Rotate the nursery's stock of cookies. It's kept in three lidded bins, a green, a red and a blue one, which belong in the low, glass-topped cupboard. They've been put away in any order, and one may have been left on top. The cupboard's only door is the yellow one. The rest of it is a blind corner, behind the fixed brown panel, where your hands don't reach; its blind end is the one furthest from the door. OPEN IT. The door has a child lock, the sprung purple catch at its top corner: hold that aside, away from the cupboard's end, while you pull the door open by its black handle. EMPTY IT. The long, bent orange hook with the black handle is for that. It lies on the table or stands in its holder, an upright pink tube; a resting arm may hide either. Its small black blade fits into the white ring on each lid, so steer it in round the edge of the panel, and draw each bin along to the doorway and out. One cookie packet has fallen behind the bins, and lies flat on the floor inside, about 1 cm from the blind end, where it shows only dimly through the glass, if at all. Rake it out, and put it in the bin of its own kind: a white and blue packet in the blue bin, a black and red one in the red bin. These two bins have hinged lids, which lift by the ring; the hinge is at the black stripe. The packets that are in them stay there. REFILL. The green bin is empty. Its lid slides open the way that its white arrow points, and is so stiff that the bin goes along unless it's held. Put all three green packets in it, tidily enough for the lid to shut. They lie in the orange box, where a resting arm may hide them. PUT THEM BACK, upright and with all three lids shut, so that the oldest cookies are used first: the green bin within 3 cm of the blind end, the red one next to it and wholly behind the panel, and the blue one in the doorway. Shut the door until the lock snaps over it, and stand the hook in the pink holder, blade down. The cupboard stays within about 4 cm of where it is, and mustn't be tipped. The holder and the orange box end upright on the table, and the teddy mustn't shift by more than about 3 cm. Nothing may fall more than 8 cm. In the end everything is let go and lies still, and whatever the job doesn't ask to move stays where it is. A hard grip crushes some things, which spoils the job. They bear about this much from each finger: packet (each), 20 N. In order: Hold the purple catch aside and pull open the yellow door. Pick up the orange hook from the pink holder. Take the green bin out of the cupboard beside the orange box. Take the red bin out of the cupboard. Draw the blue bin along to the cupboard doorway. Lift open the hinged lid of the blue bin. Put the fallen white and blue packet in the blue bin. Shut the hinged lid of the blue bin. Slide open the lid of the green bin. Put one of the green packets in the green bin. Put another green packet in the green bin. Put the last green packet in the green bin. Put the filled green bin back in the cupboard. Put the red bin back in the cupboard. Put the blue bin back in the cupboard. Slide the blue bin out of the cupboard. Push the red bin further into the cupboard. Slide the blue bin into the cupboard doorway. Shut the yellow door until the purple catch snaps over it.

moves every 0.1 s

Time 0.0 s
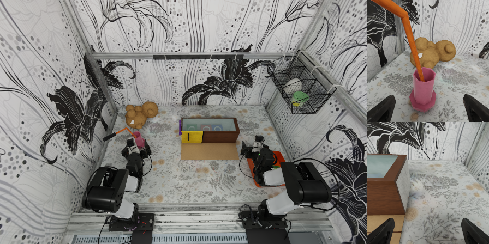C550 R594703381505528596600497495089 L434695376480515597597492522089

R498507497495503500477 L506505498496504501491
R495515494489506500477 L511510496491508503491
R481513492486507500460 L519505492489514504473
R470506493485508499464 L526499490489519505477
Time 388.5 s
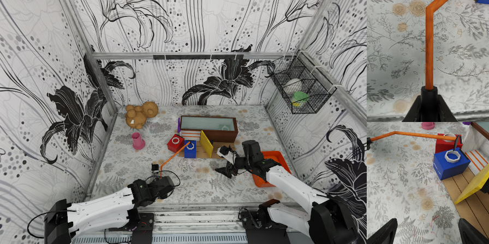C550 R541696345426560530538502592082 L470711320510588546599488501017

R497492495504495505500
R496491496503496504500
R496492496503497504500
R497492496503497504500
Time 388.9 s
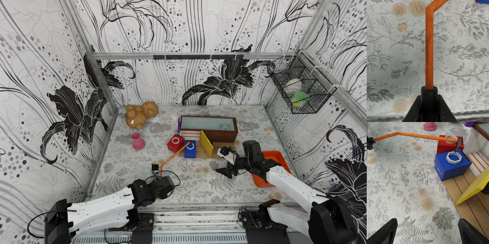C550 R541696344425559529537501593082 L470711320510588546599489501017

R497492496502497504500
R497493497502498503500
R498495499
R499498499
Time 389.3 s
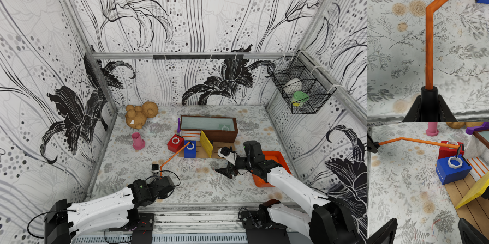C550 R541694344422556529535500594082 L470711320510588546599489501017

hold
hold
hold
hold
R500500505498505499500 L495501501500498499490
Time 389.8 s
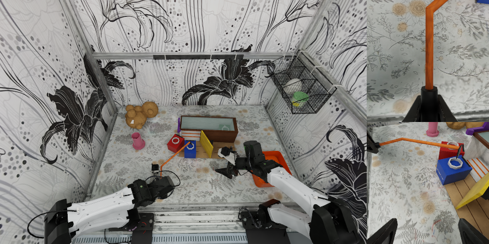C550 R540694344422556529535500594082 L470711320510588546599489501017

R500500511496510498500 L491502503501496498490
R497497519495518496500 L480504507502489496490
R492494524493524495500 L471506510503484495490
R487490529493527495500 L466504513504480494490
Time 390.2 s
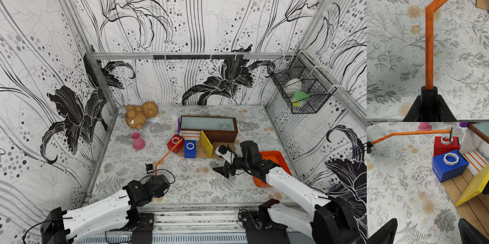C550 R538694346428561534546504589082 L464712322508587549598484513017

R486487534494530495500 L466502514504478494490
R487488535494531495500 L468497515504478496490
R487490534494531495500 L469494516503478497490
R488492533493531495500 L480495510502485498490
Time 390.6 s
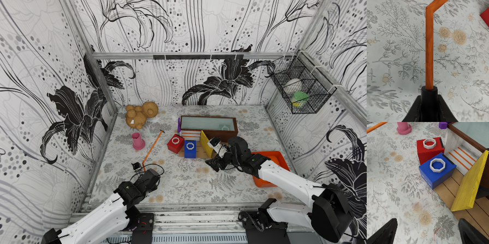C550 R531692353440567545565507576082 L453712327498584554590479537017

R488496531492530495500 L491496506501493499490
R489500529492530495500 L500496502
R489502527492530494500 L501496502
R490505526492530494500 L501496502
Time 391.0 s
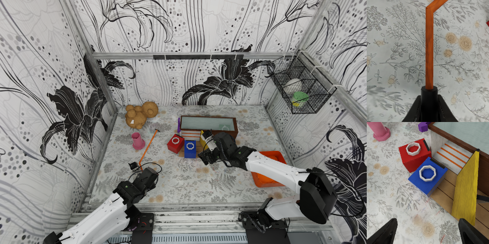C550 R524692360455573551581509558082 L451712328496584554589479541017

R490507525492529494500 L501496502
R491511525492529493500 L502496502
R491514523492529492500 L502496502
R491516522493529492500 L502497502
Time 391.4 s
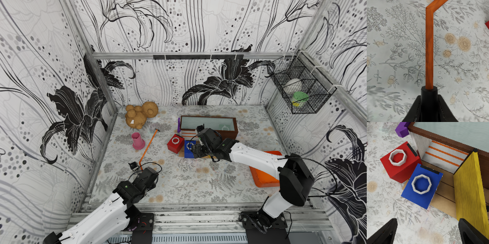C550 R518695367471580553593509537082 L452711328496584554589478540017

R493518521493529491500 L501498501
R493518520493527491500
R494517519494525492500
R498514513496520492500
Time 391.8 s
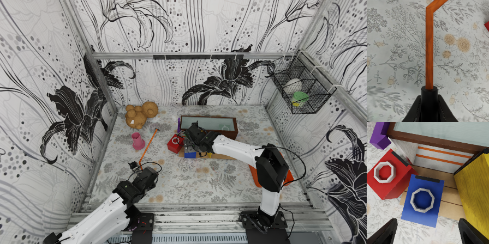C550 R512700374486585551599507514082 L451711328496584554589478540017

R500512509497516493500
R501510508498513493500
R499508509499510494500
R499508508500508494500
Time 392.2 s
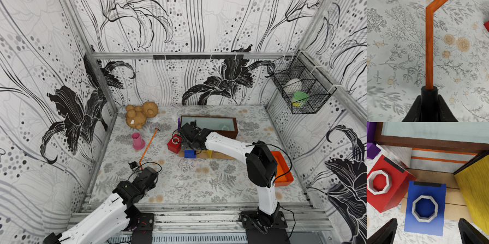C550 R510702377493587549600506504082 L452711328496584554589478540017

R500508506500507494500
R500507506501507494500
R499507506501506494500
R499507507501506494500
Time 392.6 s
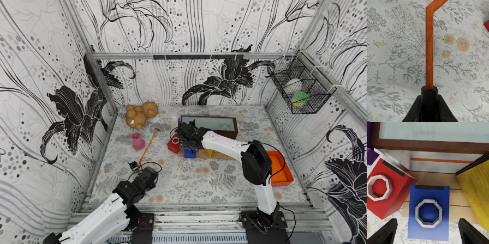C550 R508703378495587548600506500082 L452711328497584554589478540017

R501506505501505494500
R503505504501504494500
R505504502501503494500
R504504502502503494500
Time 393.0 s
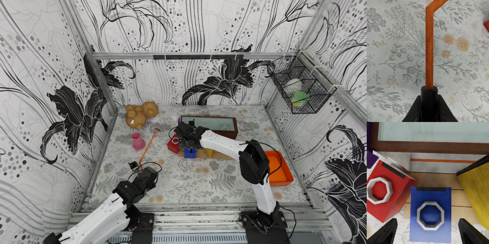C550 R507704379496588548600505498082 L452711328497584554589478540017

R504504502502502494500
R504504502502502494500
R503504502501502495500
R503502502501502497500
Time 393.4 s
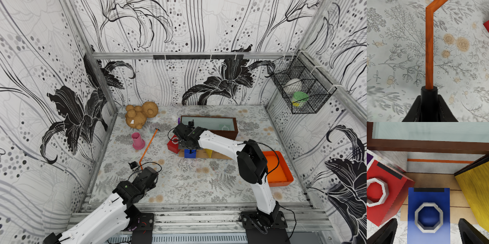C550 R508705379501587549600501496082 L452711328497584554589478540017

R502500501
hold
hold
hold
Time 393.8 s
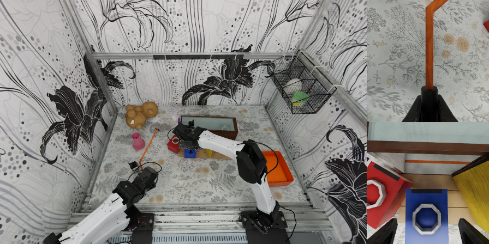C550 R508705379502587549600500495082 L452711328497584554589478540017

hold
R497502501
R495505503501499502500
R494515504
R494525504
R497533501
R500535498
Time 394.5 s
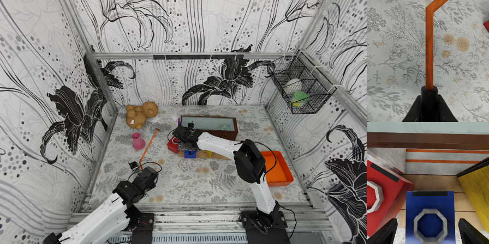C550 R507710380502587550600501495082 L452711328497584554589478540017

R501526498499499499500
R500517499
R499510500
R500509499
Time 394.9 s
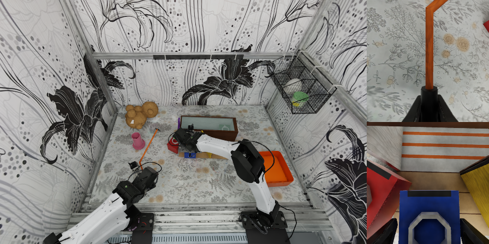C550 R507714380501587550600501495082 L452711328497584554589478540017

R501508498499499499476
R501508498499499499476
R501507498499499499488
R501506498499499499491
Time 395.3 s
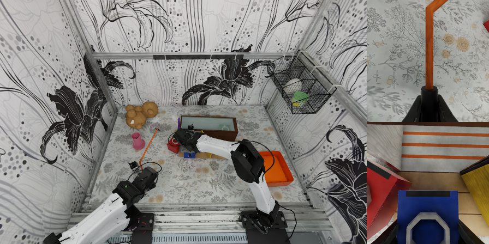C550 R507714380502586551600501496068 L452711328497584554589478540017

R501506498499499499491
R501506498498499499491
R502501497
R502495496
R505492482499499500490
R508490468500498501490
R508490468
R509491463
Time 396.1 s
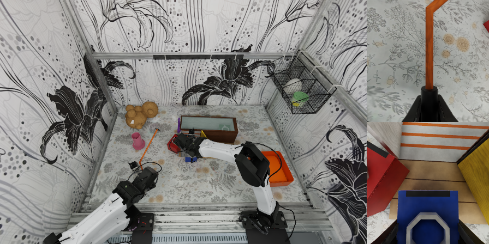C550 R509714374501585552600500498068 L452711328497584554589478540017

R509490463498499502490
R513491457498498502490
R514492452497497501490
R513493453498497501490
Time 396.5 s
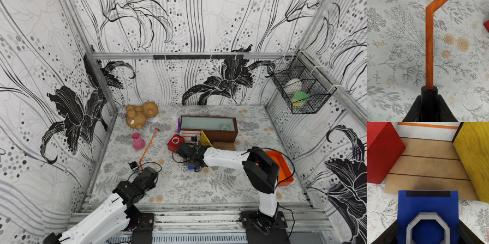C550 R513714360499586552600500502068 L452711328497584554589478540017

R510493464498498501490
R508497478
R506499489498500501490
R505499494
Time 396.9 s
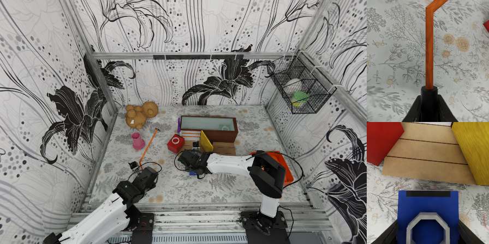C550 R514715354498586552600501503068 L452711328497584554589478540017

R504498494
R503500495
R503502495
R503505495
R504507494
R505507494497500499490
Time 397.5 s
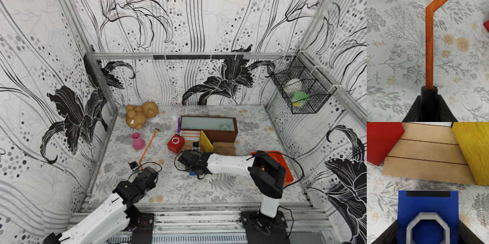C550 R514715354497585552600501504068 L452711328497584554589478540017

R505507494497500499490
R505507494496500499515
R505508494496500499515
R504506495496501499511
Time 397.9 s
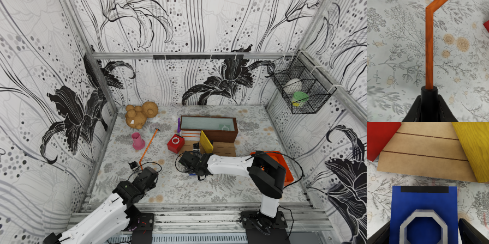C550 R515717353498586551600499504081 L452711328497584554589478540017

R501499498
R500496500
R499495501
R503489499499500499500
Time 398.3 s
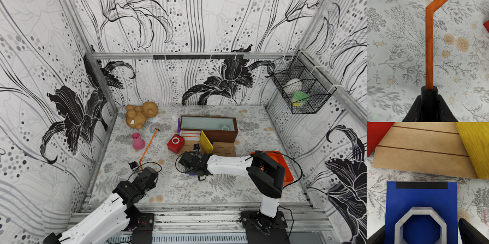C550 R516718352499587549600499504081 L452711328497584554589478540017

R506482498499500497500
R503463499500499498500
R501446501501497499500
R490446512504494501493
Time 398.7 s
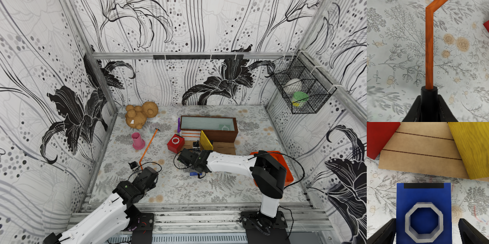C550 R515710352500588548600497505080 L452711328497584554589478540017

R481454521506491503493
R476469525506488502495
R484484520505490500500
R481493524504490498491
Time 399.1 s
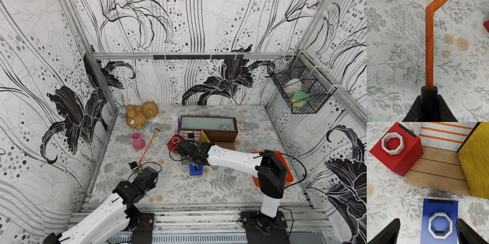C550 R508700358493585552599500513072 L452711328497584554589478540017

R476497528504490498492
R470494535505489499500
R470495538505492500500
R471497539504494501500
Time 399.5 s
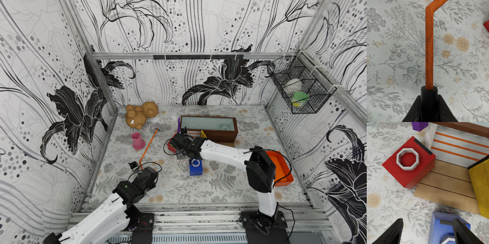C550 R500700367490584553598499520067 L452711328497584554589478540017

R472499537503496501500
R477501532502497500500
R482501526
R487500521501498500500
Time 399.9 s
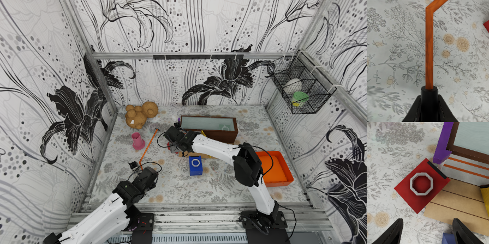C550 R491700376488583555598500522067 L452711328497584554589478540017

R490500518
R493500515
R493500514
R494501512501500500500
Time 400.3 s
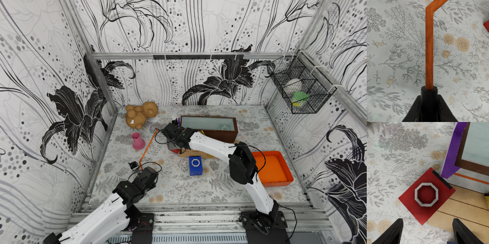C550 R488700380487583555598500522067 L452711328497584554589478540017

R495501511
R496502511
R495501512
R497500511
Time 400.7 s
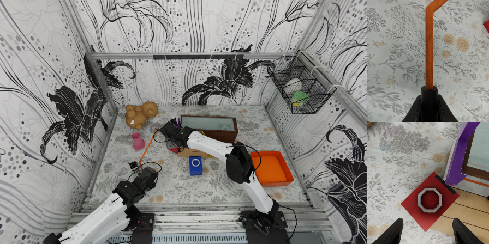C550 R487701382487583555598501522067 L452711328497584554589478540017

R499500508
R500501506
R500500505
R500500506
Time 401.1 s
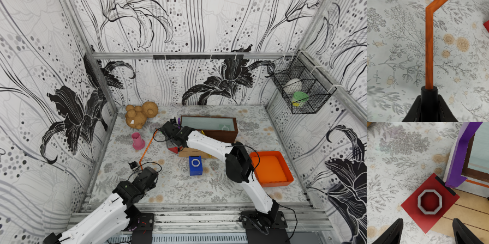C550 R487701383488583555598500522067 L452711328497584554589478540017

R500500506
R499500505
R499500504
R498499502
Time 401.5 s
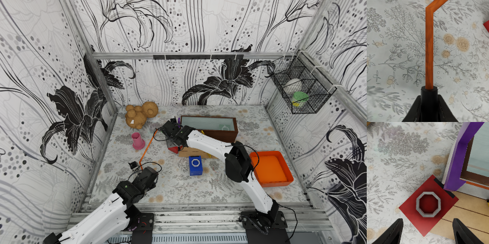C550 R487701384488583555598500522067 L452711328497584554589478540017

R498499501
R498499501
hold
hold
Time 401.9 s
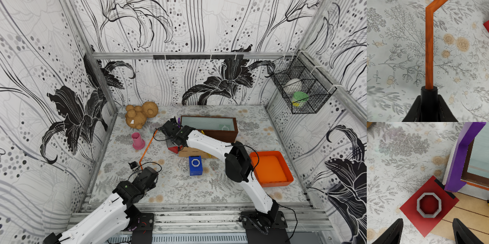C550 R487701384488582555598500522067 L452711328497584554589478540017

hold
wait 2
R499502502
R498505505501500501500
R498512511
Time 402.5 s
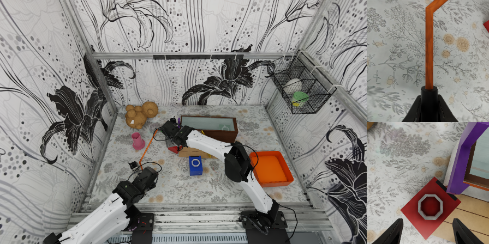C550 R486701385487582556597501522067 L452711328497584554589478540017

R498519516
R500522515
R501521513499501499500
R499511508
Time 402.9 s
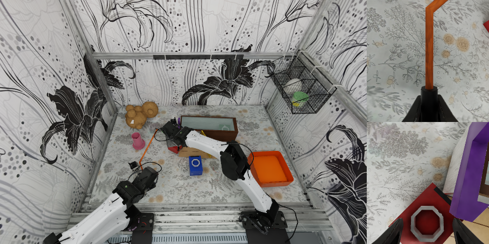C550 R486709389488582555598500521067 L452711328497584554589478540017

R498504505
R499499502
R500498501
R500499501500500500468
